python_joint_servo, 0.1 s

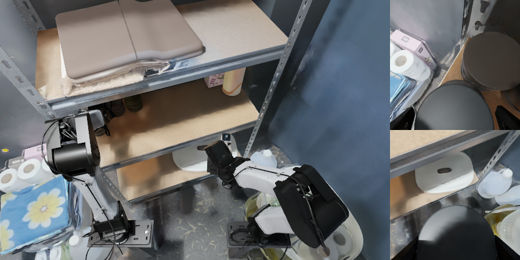R joints 35 76 25 -10 23 33, 257 -127 383, 59 -5 -81, -8 -100 1, 78. L joints 14 108 63 -7 -24 -27, 427 410 420, 44 54 -72, 76 -65 -1, 94. Camera -139 -16 1195, 56 0 -83, 0 -100 0
right.servo_j([0.616, 1.325, 0.439, -0.174, 0.394, 0.582])
right.gripper.move(0.078)
left.servo_j([0.250, 1.888, 1.099, -0.123, -0.420, -0.472])
left.gripper.move(0.094)

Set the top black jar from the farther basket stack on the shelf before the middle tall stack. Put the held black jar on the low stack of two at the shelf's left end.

right.servo_j([0.694, 1.417, 0.527, -0.125, 0.379, 0.518])
right.gripper.move(0.066)
left.servo_j([0.224, 1.835, 1.069, -0.155, -0.433, -0.490])
left.gripper.move(0.095)
